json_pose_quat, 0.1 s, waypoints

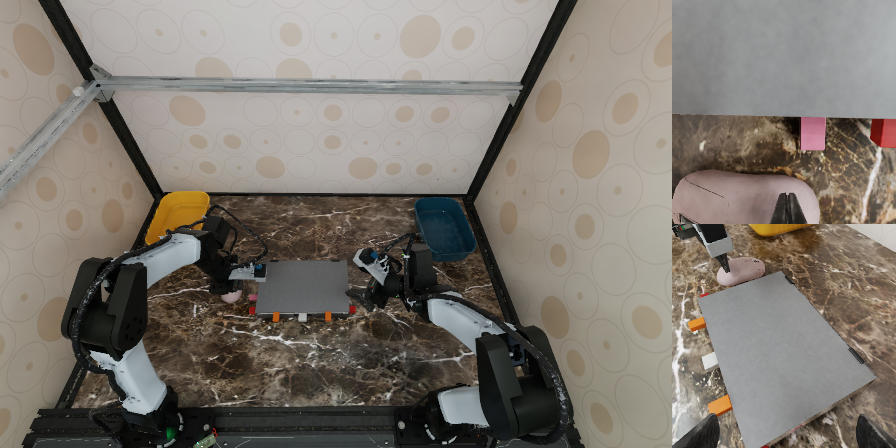R 305 -124 135, 40 78 -48, 89 -46 -1, 81. L 334 196 53, 7 -27 -96, -100 -1 -7, 2. Camera -129 -50 875, 65 -2 -76, -1 -100 2
{"right": {"position": [0.305, -0.124, 0.135], "rotation": [0.270, -0.737, -0.442, -0.434], "gripper": 0.081}, "left": {"position": [0.334, 0.196, 0.053], "rotation": [0.073, 0.701, -0.698, 0.123], "gripper": 0.002}}

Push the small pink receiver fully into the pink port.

{"right": {"position": [0.305, -0.124, 0.134], "rotation": [0.269, -0.741, -0.440, -0.431], "gripper": 0.082}, "left": {"position": [0.319, 0.193, 0.048], "rotation": [0.112, 0.697, -0.700, 0.106]}}
